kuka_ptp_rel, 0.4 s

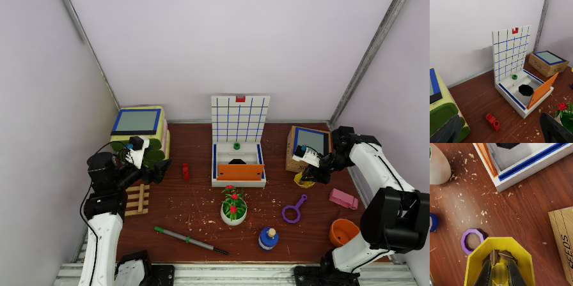R joints -9 93 77 -68 -27 -68, 312 -270 156, 10 46 -88, 88 -45 -14, 15. L joints 14 50 43 -9 48 12, 304 248 307, 79 -58 -21, -59 -81 0, 88. Camera -117 54 883, 63 2 -78, 1 -100 -1

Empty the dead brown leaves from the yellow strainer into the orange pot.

R: PTP_REL {A1 -9.78, A2 -12.00, A3 -8.87, A4 -0.46, A5 2.08, A6 -5.50}
R: GRIP(0.0)
L: GRIP(88.6)
